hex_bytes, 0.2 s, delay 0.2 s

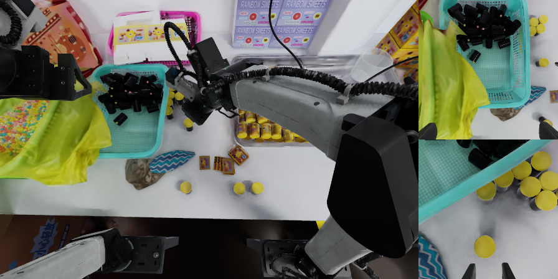R -62 450 317, -48 83 29, 54 1 84, 25. L -273 250 230, 1 88 47, 100 0 -2, 94. Camera 554, -1 90 44, 100 2 0

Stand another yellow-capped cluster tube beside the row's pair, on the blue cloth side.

7367AC84F6A67E29F383B800800800800800800000
